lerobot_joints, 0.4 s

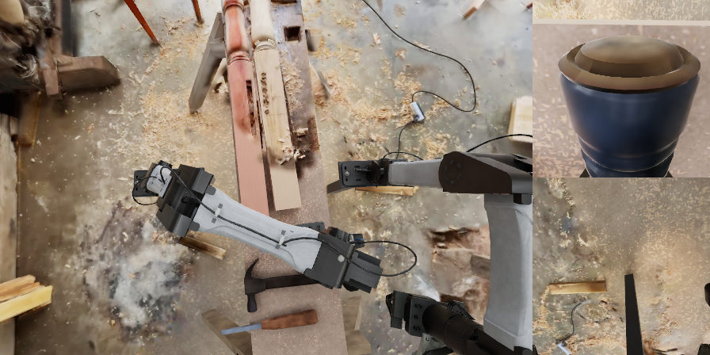R joints 175 99 94 -84 0 7, -315 -281 682, -2 0 -100, 21 98 0, 91. L joints -116 126 115 -79 0 -30, -183 -75 613, 0 -1 -100, -100 -8 0, 33. Camera -109 23 1257, 15 -1 -99, -4 -100 0
{"right_j1.pos": 174.7, "right_j2.pos": 99.2, "right_j3.pos": 94.0, "right_j4.pos": -83.7, "right_j5.pos": -0.1, "right_j6.pos": 7.0, "right_grip.pos": 99, "left_j1.pos": -115.5, "left_j2.pos": 125.8, "left_j3.pos": 114.9, "left_j4.pos": -78.9, "left_j5.pos": -0.1, "left_j6.pos": -29.7, "left_grip.pos": 36}

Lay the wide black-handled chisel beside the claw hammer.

{"right_j1.pos": 174.8, "right_j2.pos": 99.1, "right_j3.pos": 94.3, "right_j4.pos": -83.6, "right_j5.pos": 0.1, "right_j6.pos": 7.1, "right_grip.pos": 100, "left_j1.pos": -115.5, "left_j2.pos": 127.6, "left_j3.pos": 115.1, "left_j4.pos": -78.0, "left_j5.pos": -0.1, "left_j6.pos": -29.7, "left_grip.pos": 0}
